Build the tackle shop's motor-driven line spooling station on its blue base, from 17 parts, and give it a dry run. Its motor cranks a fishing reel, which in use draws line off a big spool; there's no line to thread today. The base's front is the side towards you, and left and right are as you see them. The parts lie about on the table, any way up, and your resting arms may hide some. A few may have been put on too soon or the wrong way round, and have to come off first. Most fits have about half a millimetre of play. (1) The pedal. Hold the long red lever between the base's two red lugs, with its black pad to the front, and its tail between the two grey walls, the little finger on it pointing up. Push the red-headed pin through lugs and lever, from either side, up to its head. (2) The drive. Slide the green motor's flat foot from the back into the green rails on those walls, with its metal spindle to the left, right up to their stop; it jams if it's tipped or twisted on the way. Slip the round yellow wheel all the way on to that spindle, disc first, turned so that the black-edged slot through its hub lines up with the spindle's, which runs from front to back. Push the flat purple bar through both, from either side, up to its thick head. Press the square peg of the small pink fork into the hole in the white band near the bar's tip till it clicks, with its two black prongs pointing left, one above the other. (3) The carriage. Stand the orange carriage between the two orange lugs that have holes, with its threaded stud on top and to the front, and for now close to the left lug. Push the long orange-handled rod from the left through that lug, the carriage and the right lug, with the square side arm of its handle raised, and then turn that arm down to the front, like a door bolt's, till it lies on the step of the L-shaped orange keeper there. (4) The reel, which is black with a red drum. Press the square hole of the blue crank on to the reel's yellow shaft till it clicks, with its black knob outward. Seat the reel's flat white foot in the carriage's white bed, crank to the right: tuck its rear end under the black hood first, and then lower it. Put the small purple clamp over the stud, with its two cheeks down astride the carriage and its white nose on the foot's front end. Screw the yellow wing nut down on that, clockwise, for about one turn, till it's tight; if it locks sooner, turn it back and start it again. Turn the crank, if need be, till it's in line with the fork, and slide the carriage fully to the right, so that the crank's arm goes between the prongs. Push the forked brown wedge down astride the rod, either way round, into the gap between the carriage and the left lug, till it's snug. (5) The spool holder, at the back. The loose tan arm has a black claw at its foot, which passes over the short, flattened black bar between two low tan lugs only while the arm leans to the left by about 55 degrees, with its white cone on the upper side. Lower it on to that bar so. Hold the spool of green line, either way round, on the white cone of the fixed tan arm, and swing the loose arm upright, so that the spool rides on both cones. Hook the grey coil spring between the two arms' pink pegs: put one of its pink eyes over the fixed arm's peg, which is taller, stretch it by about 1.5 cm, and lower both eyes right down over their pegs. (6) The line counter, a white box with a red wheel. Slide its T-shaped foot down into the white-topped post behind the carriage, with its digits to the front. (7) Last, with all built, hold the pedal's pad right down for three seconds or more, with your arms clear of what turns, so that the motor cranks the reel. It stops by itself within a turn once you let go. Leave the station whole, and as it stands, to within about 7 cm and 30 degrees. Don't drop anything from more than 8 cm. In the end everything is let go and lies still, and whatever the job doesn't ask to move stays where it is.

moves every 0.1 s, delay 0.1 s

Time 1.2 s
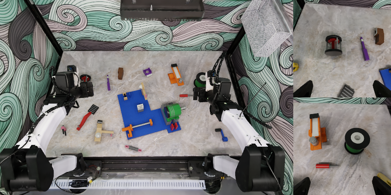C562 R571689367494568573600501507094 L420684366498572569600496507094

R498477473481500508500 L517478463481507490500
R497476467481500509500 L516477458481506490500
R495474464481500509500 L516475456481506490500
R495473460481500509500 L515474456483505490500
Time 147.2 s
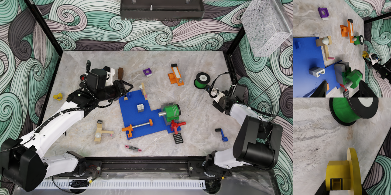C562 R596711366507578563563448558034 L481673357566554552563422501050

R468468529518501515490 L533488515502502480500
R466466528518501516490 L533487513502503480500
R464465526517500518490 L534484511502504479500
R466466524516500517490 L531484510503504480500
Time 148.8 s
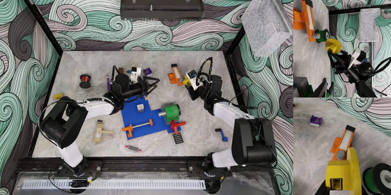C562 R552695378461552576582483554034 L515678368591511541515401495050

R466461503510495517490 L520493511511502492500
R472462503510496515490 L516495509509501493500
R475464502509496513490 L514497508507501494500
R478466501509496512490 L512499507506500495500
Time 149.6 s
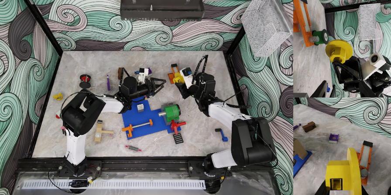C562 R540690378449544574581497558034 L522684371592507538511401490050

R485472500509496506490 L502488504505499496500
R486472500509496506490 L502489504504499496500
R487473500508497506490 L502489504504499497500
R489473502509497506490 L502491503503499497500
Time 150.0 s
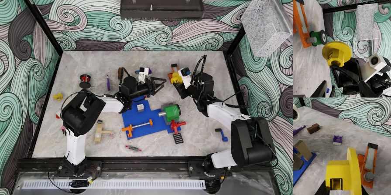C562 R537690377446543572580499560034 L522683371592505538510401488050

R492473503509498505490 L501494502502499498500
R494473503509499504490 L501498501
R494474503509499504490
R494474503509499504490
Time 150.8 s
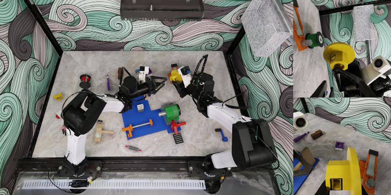C562 R535683377443535574579498561034 L523681372592501539507401486050

R499498501
hold
hold
hold
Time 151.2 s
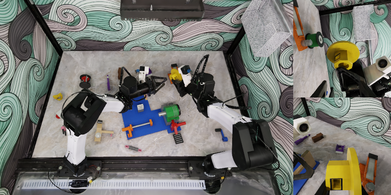C562 R534682377443534574579497562034 L523681372592501539507401486050

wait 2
R501502499
R501503499
R501503499
R500503499 L502501502500500501500
R500503499 L505502504499499502500
R501503499 L507502506
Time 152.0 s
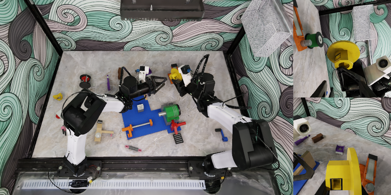C562 R534682378443534575579497562034 L524680372592501539507401485050

R501503499 L507504506499499503500
R500502499 L510506507499499503500
R500502500 L512507508499499503500
L514508507
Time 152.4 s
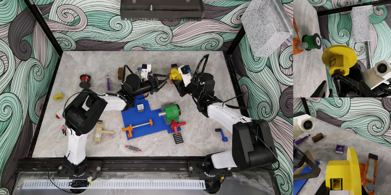C562 R534683377443535574579498562034 L527679374592501540507401486050

L513508506
L509508505
L507507504
L506506504
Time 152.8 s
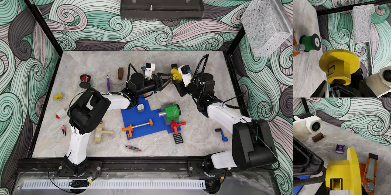C562 R534683377443535574579498562034 L531679375592501539508401486050

L506506504
L506506504
L505506503
L504506503500500502500
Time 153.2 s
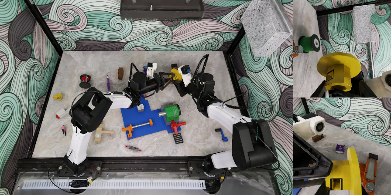C562 R534683377443535574579498562034 L533679376592502540508401486050

L503505502
L502505501
L501506501
L500505500
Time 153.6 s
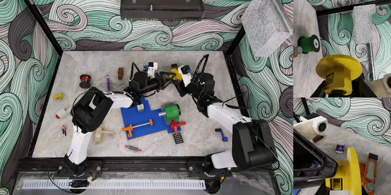C562 R534683377443535574579498562034 L534679377592502540508401486050

L500505501
L500505501
L500505501
L500504500
L500502500
hold
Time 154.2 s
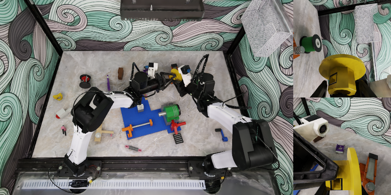C562 R534683377443535574579498562034 L534680377592503540509401486050

L499500501501500500460
L498499502501500499460
L498499502501500499465
L498499502501500499465
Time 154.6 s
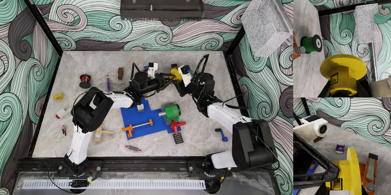C562 R534683377443535574579498562034 L534681377592503540510401486036

L499499501501500499465
hold
R500501500500500500516 L500500500500500500490
R500500500499500500516 L500500499
R500500500499500500515
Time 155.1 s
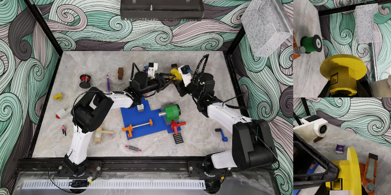C562 R534683377443535574579498562041 L534681377592504540510401486036

hold
R500502499 L500498499
R500502499 L500498499
R505502492498499500500 L499498499
R510502485497499499500 L499498500
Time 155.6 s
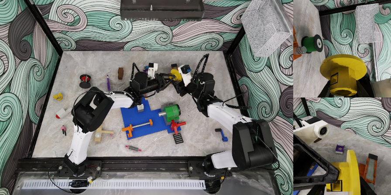C562 R534682378443535574579498562049 L534681377592504540510401486036

R519503477493500499500
R526503470490501499500
R527509472486503500500 L493499494502504503490
R523517476483503500500 L486500489505507505490
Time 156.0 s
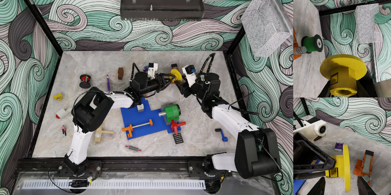C562 R541679373445538574580500560049 L534681377592504540510402486036

R519523480481503500500 L481501484506511508490
R519520483481504500500 L476496482508512509490
R520509486483505501500 L469485479510514507490
R521502487485505502500 L463479474512515506490
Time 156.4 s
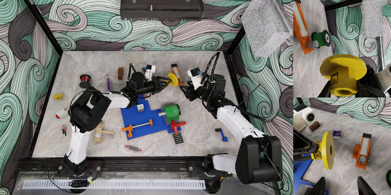C562 R546685370448550569583509555049 L529686374594511533518403482036

R522500487485506502500 L459481471512516506490
R514501487488504502500 L471486477509513504490
R513501484487504503500 L472489474507513504490
R514501481486504504500 L470492470506514504490
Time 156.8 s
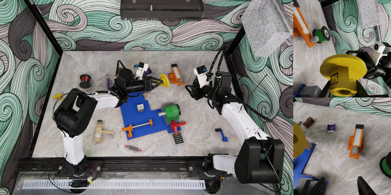C562 R553684368453558566586515548049 L518682370596513525520407471036

R519499481485506504500 L462493465506515504490
R513498484488504504500 L471490474506511502490
R511498481488504504500 L472489471506512501490
R511498477486505505500 L472492466506513500490
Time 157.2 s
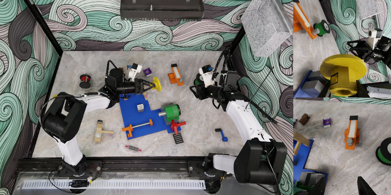C562 R558684366456565562589522541049 L508680364597515518521409463036

R515496475484507505500 L465494461505514500490
R510496479488505505500 L473493470504511500490
R508496476488505505500 L475492468505512499490
R508498472486505506500 L474494463505513498490
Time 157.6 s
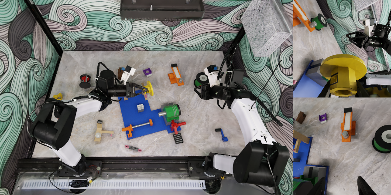C562 R563683362458570558591528532049 L499678357598515511518412456036

R511495470484506506500 L467496456504514498490
R507494477488505506500 L475496466503511498490
R506494473487505506500 L476494465505511497490
R506494469485506507500 L474495462507511496490
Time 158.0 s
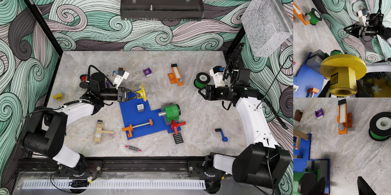C562 R567681357460575552592533523049 L491677349599513505514415449036

R507492468485507508500 L470497460507510496490
R507488466485507508500 L476504457508509496490
R505488464485507509500 L484513453509509497490
R502491468487506508500 L491516459506508498490
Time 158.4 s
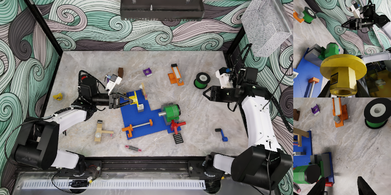C562 R571678352461579547592538512049 L483677340599511501509420441036

R499493474490504507500 L502515477507504499490
R497494479493503506500 L513512494509500500490
R499492483495503505500 L520515502510496502490
R500491485496504505500 L523521506508493503490
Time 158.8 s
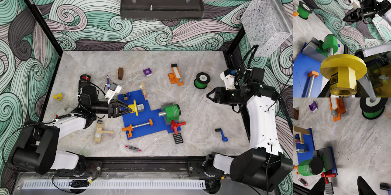C562 R573675347461581543591541504049 L484682334599511500508425434036

R499492487497503505500 L526525506505491504490
R497496489497501505500 L529527504503491503490
R495498490497500504500 L524522503501492502490
R494499491497500504500 L521519501500493502490
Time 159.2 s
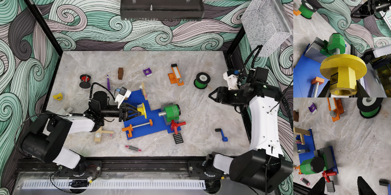C562 R574673346462582543591542501049 L494690333599515504514430430036

R494499491498500504500 L518514500500494501490
R495499491498500504500 L513510500500495500490
R495499492498500503500 L512511497499496500490
R497500494 L509511497498497500490
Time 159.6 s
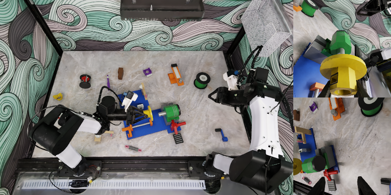C562 R573673345460581543590544501049 L501695333598517508518431430036

R498501497 L507509496498498500490
R499501498 L508508497
L507506498
L508506498497499500490
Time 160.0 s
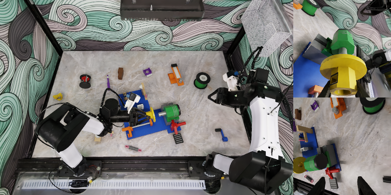C562 R573673344459581542589545501049 L503698332598518510520431430036

L508504499
L509501500498500500490
L510500502
L508499503
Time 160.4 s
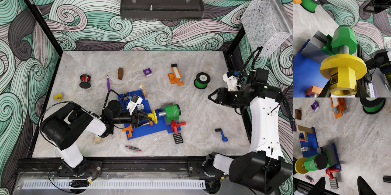C562 R573673344459581542589545500049 L505700331598519510520430431036

L505500502
L502501501
hold
L502500500
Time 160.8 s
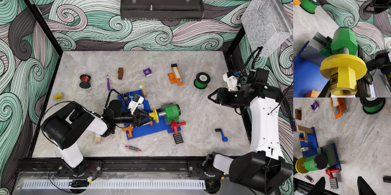C562 R573673344459581542589545500049 L507700332598519510521431431036

L502499500
L502499500
hold
hold
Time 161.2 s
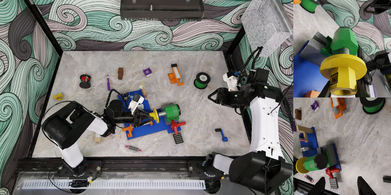C562 R573673344459581542589545500049 L507700332598519510521430432036

hold
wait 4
L501498500500501500490
L501496500
L502497500
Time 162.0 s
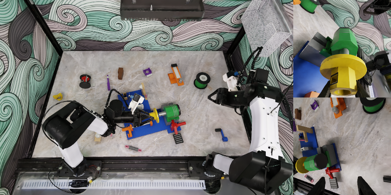C562 R573673343459581541589545500049 L507699332598519510520430432036

L502499499
L503500498
L503501498
L502502499
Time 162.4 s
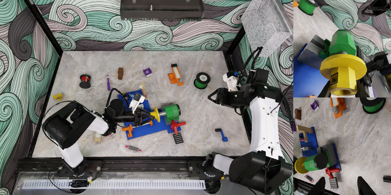C562 R573673343459581541589545500049 L508698332598517509519430431036

L500503499
L499503500
L499504500
L499504500
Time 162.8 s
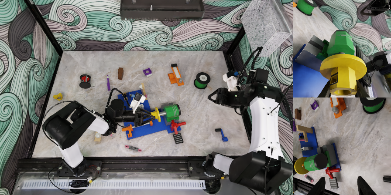C562 R573673343459581541589545500049 L509698332598517509519430431036

L499503500
hold
hold
hold
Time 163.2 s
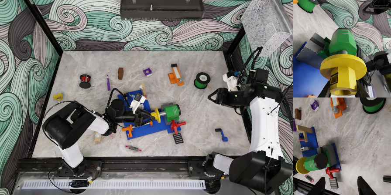C562 R573673343459581541589545500049 L509699332598519508520429432036

hold
L500498501
L500498500
L500498500
L500498500
L500498500
L500498500
L500498500
L500498500
L500498500
L500498500
L500498500
L500498500
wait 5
L501499500
L501498500501501499490
L501498500
L501498500
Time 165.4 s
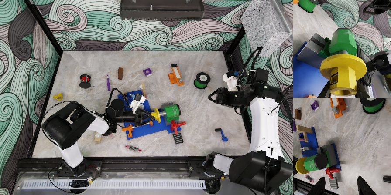C562 R573673344459581542589545500049 L509699332598519509520429432036

hold
L501500500
hold
hold
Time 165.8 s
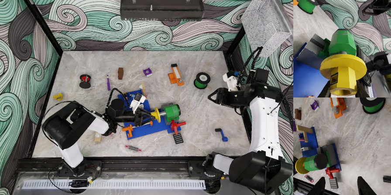C562 R573673344459581542589545500049 L509698332598518509519430432036

L500502499
L500503498
L500503498
L500503498
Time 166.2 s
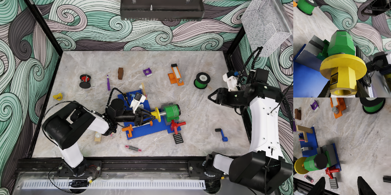C562 R573673344459581542589545500049 L509698332598518509519430431036

L499503499
L499503499
L500503499
L500503499
